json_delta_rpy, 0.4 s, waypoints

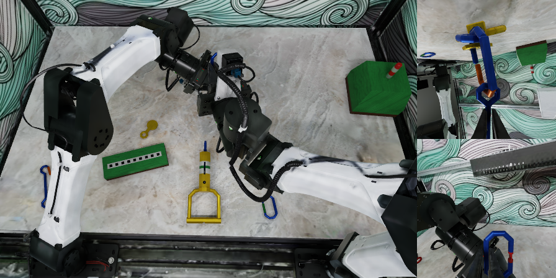R 369 -12 249, 96 30 0, 29 -95 -13, 6. L 395 -40 141, -31 -86 -42, 90 -40 16, 6. Camera -2 -18 698, 42 3 -91, 2 -100 -2

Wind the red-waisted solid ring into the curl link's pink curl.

{"right": {"position": {"x": 0.6, "y": 1.0, "z": 0.8}, "rotation": {"roll": 0.5, "pitch": -0.5, "yaw": 0.2}, "grip": 0.00}, "left": {"position": {"x": 0.8, "y": 0.7, "z": 0.7}, "rotation": {"roll": 0.1, "pitch": 0.1, "yaw": -0.1}, "grip": 0.00}}
